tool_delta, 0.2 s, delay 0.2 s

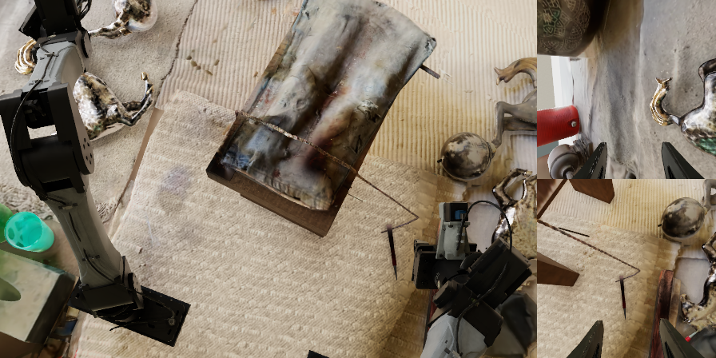R 282 999 163, -4 80 60, 100 5 0, 52. L -449 1032 606, -59 61 52, 61 76 -21, 49. Camera 1229, 0 96 27, 100 0 0

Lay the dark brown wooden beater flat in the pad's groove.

R451537517492494507499 L500500500500500500501
